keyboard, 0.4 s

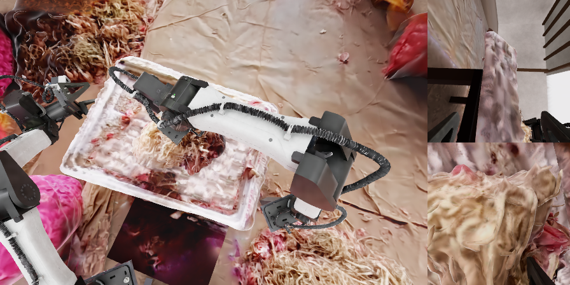R -76 569 196, -14 98 16, 63 -4 77, 54. L -383 644 335, 80 8 59, 6 -100 5, 94. Camera 1015, 4 97 25, 100 -4 0

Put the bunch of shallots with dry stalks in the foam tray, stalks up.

R> d7 r33 s4 i1 j2
